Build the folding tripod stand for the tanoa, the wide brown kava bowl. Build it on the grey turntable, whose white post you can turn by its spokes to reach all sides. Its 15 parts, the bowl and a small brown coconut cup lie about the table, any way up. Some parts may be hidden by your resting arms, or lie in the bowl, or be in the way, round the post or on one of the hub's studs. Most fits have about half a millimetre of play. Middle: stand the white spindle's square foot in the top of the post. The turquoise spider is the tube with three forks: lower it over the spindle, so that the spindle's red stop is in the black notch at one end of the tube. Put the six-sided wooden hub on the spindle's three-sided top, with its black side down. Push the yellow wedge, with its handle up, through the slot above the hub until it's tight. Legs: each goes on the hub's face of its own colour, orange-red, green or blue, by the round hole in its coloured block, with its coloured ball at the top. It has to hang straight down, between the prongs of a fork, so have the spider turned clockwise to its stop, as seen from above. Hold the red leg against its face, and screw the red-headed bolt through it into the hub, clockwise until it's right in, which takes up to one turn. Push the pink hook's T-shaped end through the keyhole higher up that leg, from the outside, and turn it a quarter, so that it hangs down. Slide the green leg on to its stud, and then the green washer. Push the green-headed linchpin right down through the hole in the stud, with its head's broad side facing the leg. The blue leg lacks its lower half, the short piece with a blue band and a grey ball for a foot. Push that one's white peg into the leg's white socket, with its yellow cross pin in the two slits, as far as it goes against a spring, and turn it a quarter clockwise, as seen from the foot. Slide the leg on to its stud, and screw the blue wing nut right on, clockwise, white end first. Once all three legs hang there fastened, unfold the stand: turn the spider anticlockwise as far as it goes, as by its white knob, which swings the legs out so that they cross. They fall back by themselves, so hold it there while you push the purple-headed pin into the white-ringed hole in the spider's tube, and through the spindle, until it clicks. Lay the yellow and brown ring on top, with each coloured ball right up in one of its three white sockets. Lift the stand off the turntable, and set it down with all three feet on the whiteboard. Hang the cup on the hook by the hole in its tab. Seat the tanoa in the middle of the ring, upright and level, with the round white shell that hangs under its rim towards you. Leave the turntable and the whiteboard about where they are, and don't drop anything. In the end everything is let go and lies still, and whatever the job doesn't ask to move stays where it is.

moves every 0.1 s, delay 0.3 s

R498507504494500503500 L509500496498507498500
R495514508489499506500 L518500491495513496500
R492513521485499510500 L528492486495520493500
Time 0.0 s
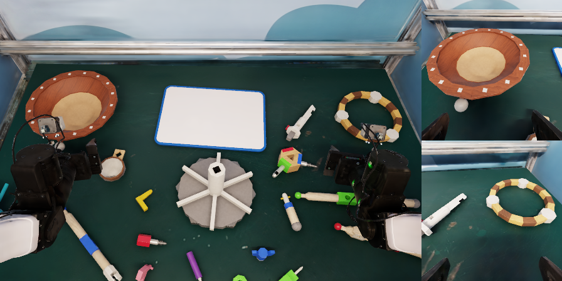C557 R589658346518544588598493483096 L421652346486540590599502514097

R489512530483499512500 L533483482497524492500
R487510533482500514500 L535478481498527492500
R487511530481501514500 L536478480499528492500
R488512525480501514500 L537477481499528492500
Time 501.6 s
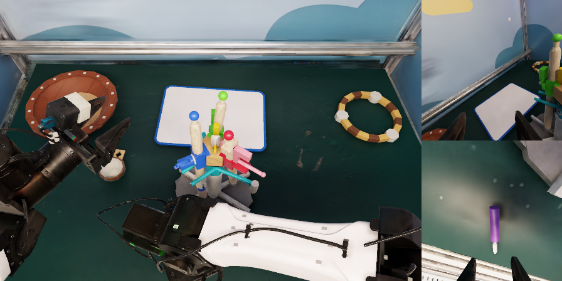C557 R496662279501600499591499542036 L460604334561498579577523440058

R497498500
R497498500
R497498500
R498499500
hold
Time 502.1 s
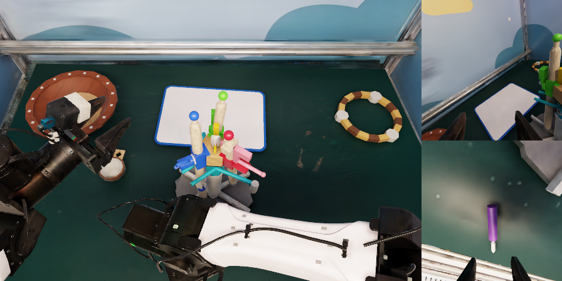C557 R496662279502600499591498542036 L460604334561498579577523440058

hold
R496509502501500502500
R493517503502500504500
R493517503502500504500
R498521502
R500520502501500501500
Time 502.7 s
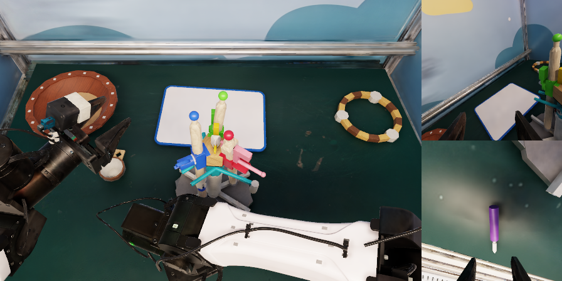C557 R495662279501600500591500542036 L460604334561498579577523440058

R501519501
R501519500500500499500
R501516500
R502515500
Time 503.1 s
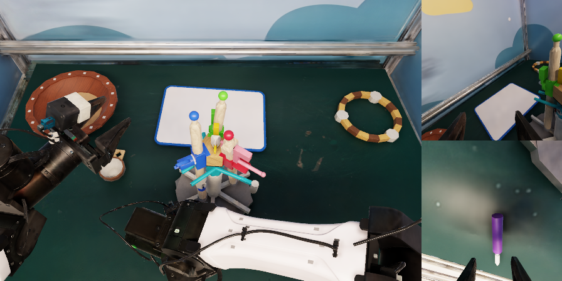C557 R495667279499600500591501542036 L460604334561498579577523440058

R503513500
R504513500
R503514500500500499500
R503513500
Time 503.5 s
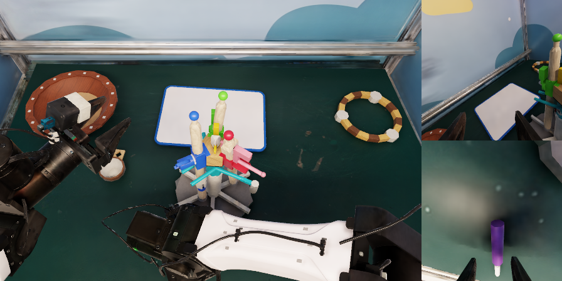C557 R495670279500600500591500542036 L460604334561498579577523440058

R503510500
R503507500
R503505500
R503505500
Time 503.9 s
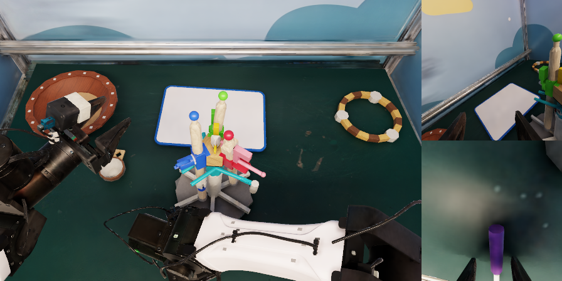C557 R495673279501600500591500542036 L460604334561498579577523440058

R503505500
R503504500
R501502500
hold
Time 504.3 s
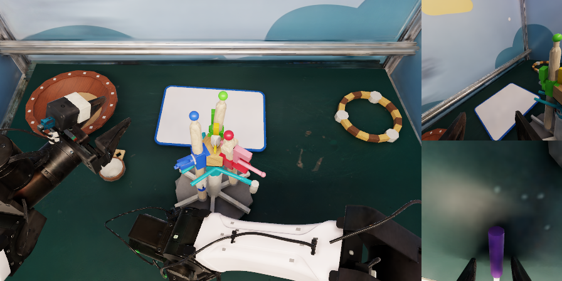C557 R495674279501600500591499542036 L460604334561498579577523440058

hold
hold
hold
R500500500500500500463
